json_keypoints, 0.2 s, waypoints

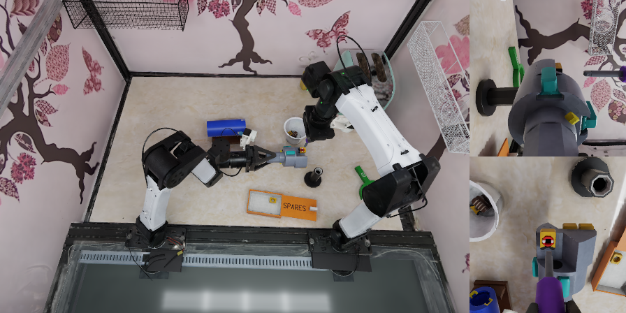R 278 -189 230, 6 2 -100, -100 -7 -7, 18. L 259 -79 117, 9 -100 -3, -5 -3 100, 34. Camera -130 20 875, 46 3 -89, 3 -100 -2
{"right": {"points": [270.7, -191.4, 349.7, 297.1, -187.4, 231.2, 259.5, -190.0, 228.7]}, "left": {"points": [248.3, 40.4, 120.0, 257.4, -80.0, 143.4, 260.4, -78.2, 89.7]}}

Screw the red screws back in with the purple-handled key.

{"right": {"points": [250.0, -214.0, 335.9, 265.0, -212.1, 216.4, 245.0, -213.0, 215.6]}, "left": {"points": [251.8, 44.3, 126.0, 263.7, -75.4, 132.5, 264.6, -74.7, 112.5]}}
